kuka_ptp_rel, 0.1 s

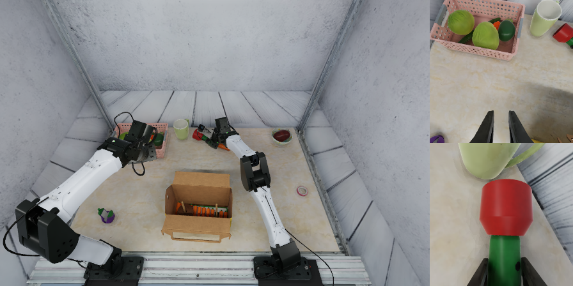R joints 20 160 140 -24 -18 -43, 630 -21 34, 54 52 -66, 83 -43 34, 35. L joints -23 83 78 -51 -21 -29, 360 221 238, 61 14 -78, 23 -97 0, 18. Camera -145 -56 875, 66 0 -75, 0 -100 1

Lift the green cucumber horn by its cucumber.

R: PTP_REL {A1 -0.05, A2 -0.06, A3 -0.20, A4 0.14, A5 0.00, A6 -0.01}
R: GRIP(25.2)
L: GRIP(17.8)
